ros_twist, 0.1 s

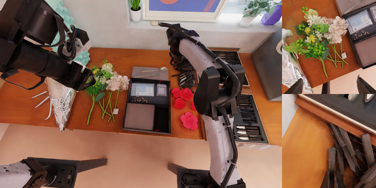R 563 -240 19, 33 -33 -88, -86 -48 -14, 7. L 307 146 242, 34 -16 -93, -42 -91 0, 78. Camera 98 -66 572, 43 6 -90, 6 -100 -3

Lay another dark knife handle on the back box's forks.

right_twist: {linear: {x: 0.006, y: -0.145, z: 0.122}, angular: {x: 0.04, y: -0.25, z: -0.45}}
right_gripper: {position: 0.000}
left_twist: {linear: {x: 0.000, y: 0.000, z: 0.000}, angular: {x: 0.00, y: 0.00, z: 0.00}}
left_gripper: {position: 0.078}
